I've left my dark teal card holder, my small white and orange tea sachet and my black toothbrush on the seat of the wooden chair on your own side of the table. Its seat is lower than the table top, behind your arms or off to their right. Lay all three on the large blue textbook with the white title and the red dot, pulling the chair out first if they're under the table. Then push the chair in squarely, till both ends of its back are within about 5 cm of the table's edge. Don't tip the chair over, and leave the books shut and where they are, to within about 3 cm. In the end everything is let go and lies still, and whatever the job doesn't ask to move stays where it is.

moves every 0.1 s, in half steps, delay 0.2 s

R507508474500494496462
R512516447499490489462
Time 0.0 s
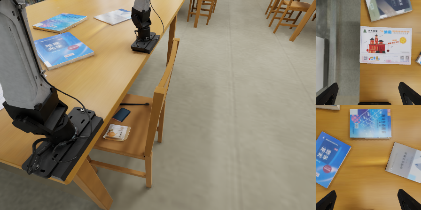C546 R421522488455588516528497596094 L372523313456589512525499597095

R516524407499478485479
R522524384501474484500
R531526364501468484500
R532528354501464484500
R537532354500462482500
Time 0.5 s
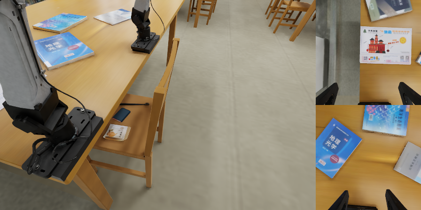C546 R421526472460591508510496599057 L372523313456589512525499597095

R538536356502462481500
R547538361504464482500
R555540363504464482500
R565544371506464481500
R574546376509464482500
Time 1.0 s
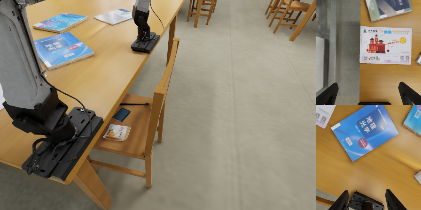C546 R427532438469595495472496596057 L372523313456589512525499597095

R590546386510464484500
R601544394511466486500
R611542409512466487500
R617542417512468487500
R626542426513468489500
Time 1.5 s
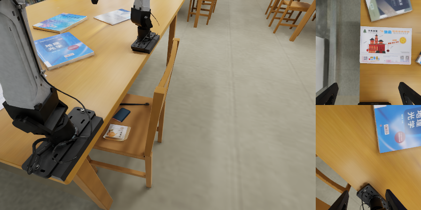C546 R445541411483598492439496579057 L372523313456589512525499597095

R632540432513468491500
R637540438514468493500
R640540446514470493500
R641540452515470495500
R643536451513470496500
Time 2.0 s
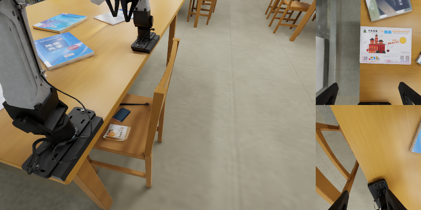C546 R472549395491600497417494555057 L372523313456589512525499597095

R644534448511470495500
R643534446511470495500
R630540451509474496500
R617544453507476496500
R579548474508486498500
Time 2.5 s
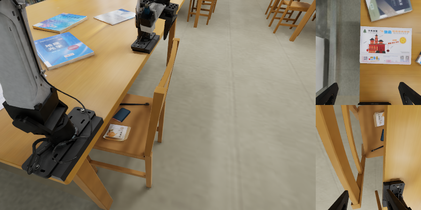C546 R502558384493600504405492529057 L372523313456589512525499597095

R548548489509492500500
R521530501507498501500
R506516504
R499510507505504502500
R497508508505504502500
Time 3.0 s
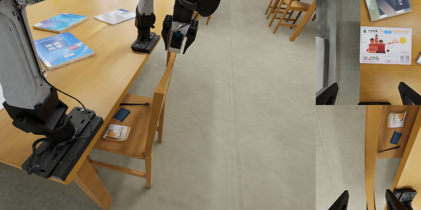C546 R516567379493600507402492517057 L372523313456589512525499597095

R496508511506504504500
R496508511506502504500
R496506511506502504500
R498506510505502502500
R497502508
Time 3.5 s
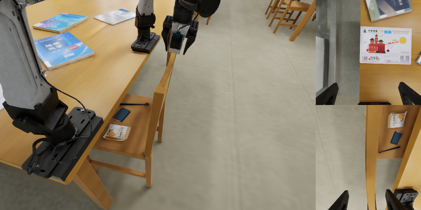C546 R516567379493600507402492518057 L372523313456589512525499597095

R499500507
R500498504
hold
hold
hold
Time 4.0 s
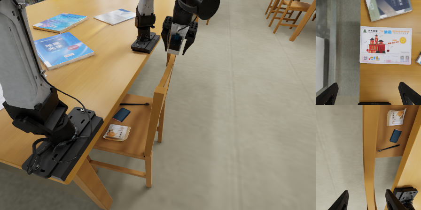C546 R515568380492599509402490519057 L372523313456589512525499597095

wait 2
R498524501
R496548506
R495568507
R498570501
R504556489489498496500
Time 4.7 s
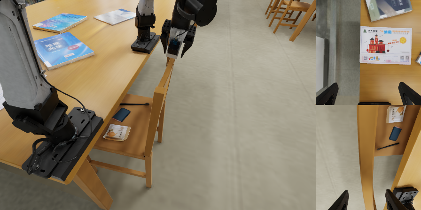C546 R514573383491599513402488519057 L372523313456589512525499597095

R505546484488498495500
R507524479488498495500
R506512481489498496500
R505504484492498497460
R503502487494498496460
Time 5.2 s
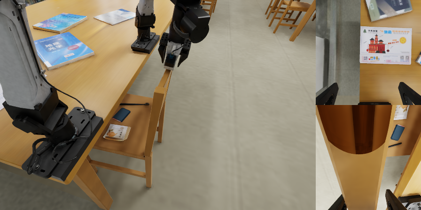C546 R514583384491599513402488519057 L372523313456589512525499597095

R502502490495498498461
R502502490495498498480
R503502492496498497481
R503502492496500497481
R504484489493500495490
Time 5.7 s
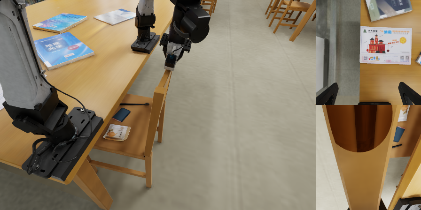C546 R514583384491599511402489519020 L372523313456589512525499597095

R504466487488500495490
R504466487488500495490
R506468486488500495490
R505468484488500495490
R505468484488500495490
R505468484488500495490
R507468483488500495490
R507468483488500495490
R507470483488500495490
R496470497493500499490
R487470506497500504490
R480470514501500506490
R480470514501500506490
R475470521504500509490
R470470526507500510490
R468470529509500513490
R464470536512500514490
R460470540513500516490
R455470545515500517490
R455470545516500519490
R455470545516500519490
R455470545516500519490
R455470545516500519490
R455470545516500519490
R455472545515500517490
R455472545515500517490
R457472544515500517490
R460474545515500517490
R462474544516500519490
R462476544516500519490
R463476543516500519490
R465476542515500517490
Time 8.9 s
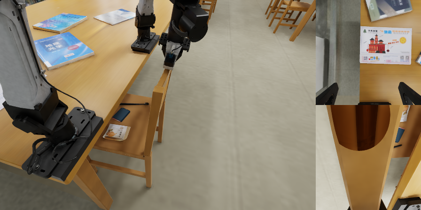C546 R513583384491599511402489518020 L372523313456589512525499597095

R465478542515500517490
R468478543515502517490
R468478543517502516490
R470480542517502516490
R470480542517502516490
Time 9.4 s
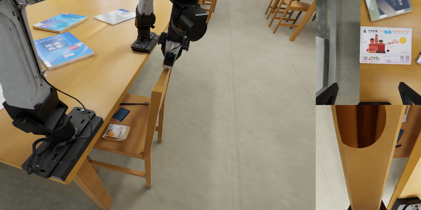C546 R512582384490599511402489517020 L372523313456589512525499597095

R495472525507500505490
R520464508499500494490
R521464507499500494490
R542456495492498484490
R563448482485496474490
R574446479484496472490
R586446475482496469490
R595448475482498469490
R604452475482498469490
R607454473484500468490
R611458471485502465490
R610462470485504465490
R613464466487504464490
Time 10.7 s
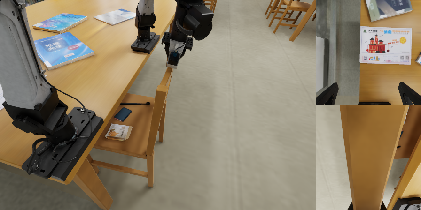C546 R515582385489599509402488515020 L372523313456589512525499597095

R616468464487506464490
R620470463487506464490
R622470462488508462490
R623468461488508462490
R638460463488508459490
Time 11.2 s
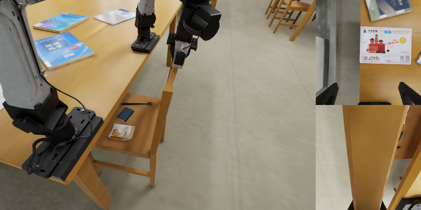C546 R519583386488599508402487514020 L372523313456589512525499597095

R639460460488510459490
R641460465488508459490
R635464471490506458490
R629466471491506460490
R627468472491506460490
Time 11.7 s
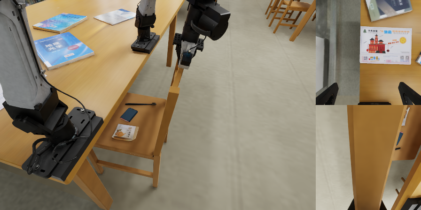C546 R525583384489599507402488515020 L372523313456589512525499597095

R627470472491506460490
R631470475493506459490
R633464476493506459490
R639462478494506456490
R640460475495508458490
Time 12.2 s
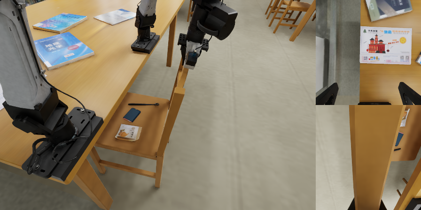C546 R528583384489599506402488515020 L372523313456589512525499597095

R640462480492506457490
R641460483496504455490
R642456480496506455490
R642460485496506455490
R642458489495504453490
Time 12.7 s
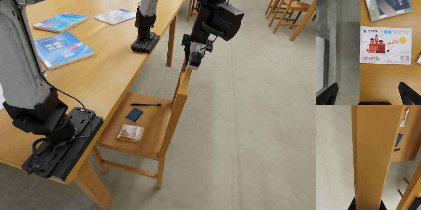C546 R532583382488599506402488516020 L372523313456589512525499597095

R641458488496506455490
R642458489495504453490
R640462490496504455490
R640460488496504453490
R642460489496504453490
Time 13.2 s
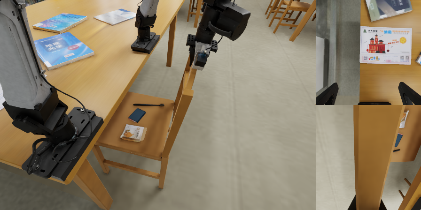C546 R535582382488599505402488517020 L372523313456589512525499597095

R639462491496504453490
R640462490496504453490
R640458490498504452490
R641456492496504453490
R642454494496502453490
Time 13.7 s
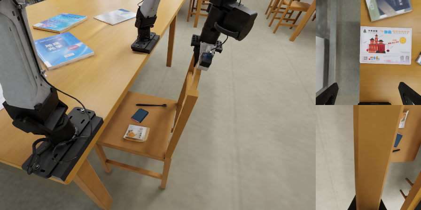C546 R539582381488599505402488517020 L372523313456589512525499597095

R641454497497502450490
R643452496498504452490
R635456497496502453490
R642450503497500450490
R643448500498502452490
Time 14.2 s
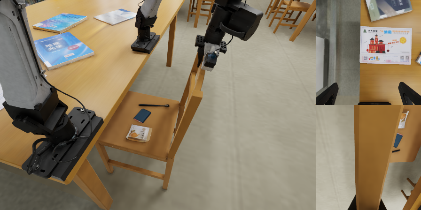C546 R542582380489599505402488518020 L372523313456589512525499597095

R637450501498502452490
R637452501498502452490
R638450503499502449490
R640452502497502450490
R640452502497502450490
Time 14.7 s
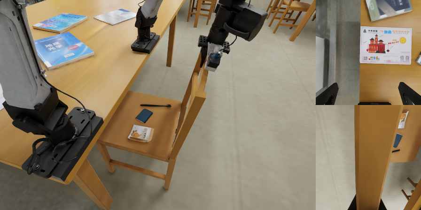C546 R545582380488599505402488518020 L372523313456589512525499597095

R646448505498500447490
R638446503499502449490
R638450503497502450490
R638450503497502450490
R621462500501502457490
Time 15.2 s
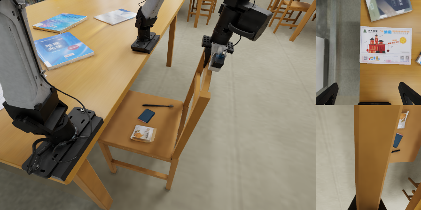C546 R548582380489599505402488519020 L372523313456589512525499597095

R605478499502504463490
R597484501503504465490
R589492503504504469490
R582500504505504470490
R578504504506504472490
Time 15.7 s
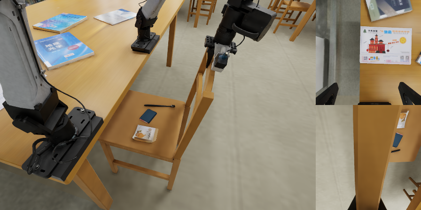C546 R550582380489599505403488519020 L372523313456589512525499597095

R575508503505504475490
R572512505506506477490
R569514504507506479490
R564518504508506480490
R562520503509506482490
R562520503509506482490
R562516503508506480490
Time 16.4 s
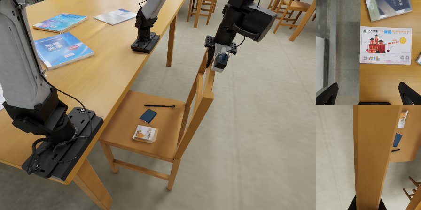C546 R550582379488599506403487520020 L372523313456589512525499597095

R562514503506506481490
R562512503505506479490
R500500500500500500490
hold
R504502503
R505502502
R505502502
R505502502
R504502503
R505502502
R505502502
R504502503
R504502503
R504502503
R531544500504496489490
R559588497508494480490
R560574495505494479540
R557558489503496479540
R558528487499496476540
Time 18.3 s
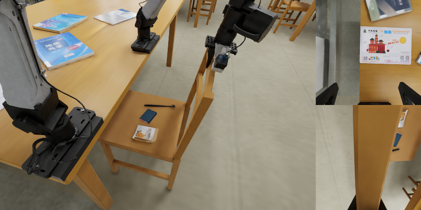C546 R550582379487599506403486520024 L372523313456589512525499597095

R563504487500496473519
R561480488501496475513
R557470489502496477505
R546482497507496483500
R538496504512498487500
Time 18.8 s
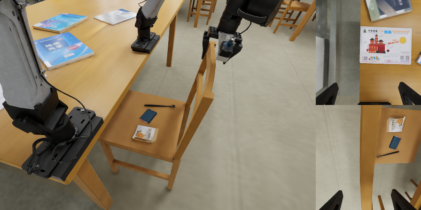C546 R551571377490600499402491520075 L372523313456589512525499597095

R542530504514496488500
R549556500516496487500
R555572497515496486500
R562574489513496482500
R567576487511496481500
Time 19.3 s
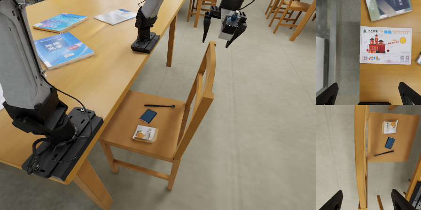C546 R548559379489599498403489520075 L372523313456589512525499597095

R568576484510496479500
R566574485510498479500
R563574487511498481500
R555568488511498486500
R546554488507498487500
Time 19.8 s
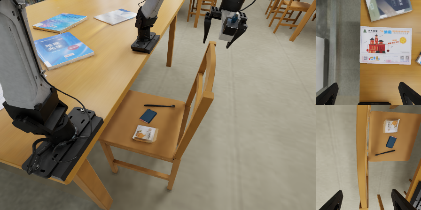C546 R549561379491600499402491520075 L372523313456589512525499597095

R534532488502500490500
R521510489497500490500
R512500492496500493500
R504498496
R499496498
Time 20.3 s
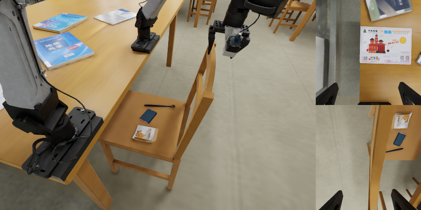C546 R555569378496600503402495519075 L372523313456589512525499597095

R497494499
R496494500
R496494500
R496494500
R496494500
R496494500
R496494500
R496494500
R497494499
R497494499
R497494499
R499496498
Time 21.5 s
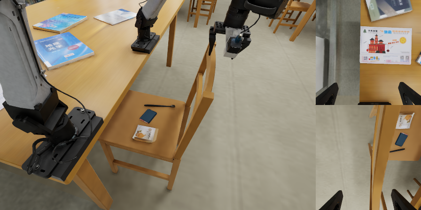C546 R556569378497600503402496518075 L372523313456589512525499597095

R501496497
R502496499
R482484500496500496520
R465472502492500493520
R433460509490502489511
R411454506486506485500
